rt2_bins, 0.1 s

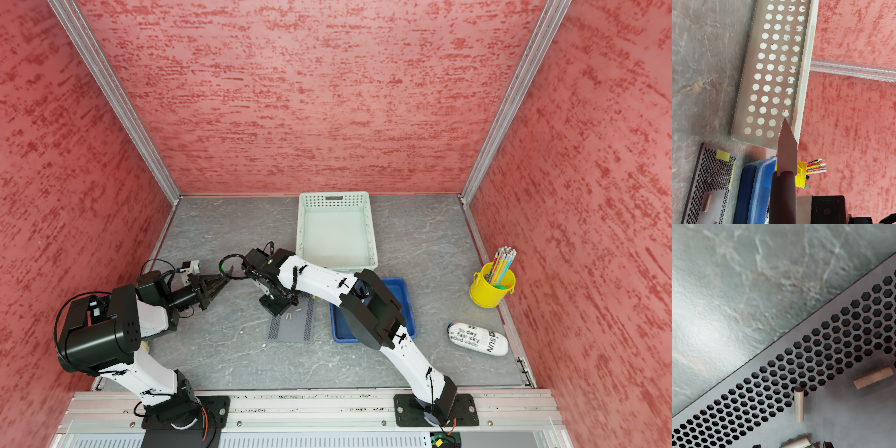R 256 96 42, 4 11 -99, 76 -65 -4, 25. L 320 258 97, 59 -79 -15, 14 -9 99, 10. Camera -133 -58 888, 64 -1 -77, -1 -100 0

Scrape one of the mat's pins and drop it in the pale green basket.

0 128 128 128 128 128 128 187 128 128 128 128 128 128 255
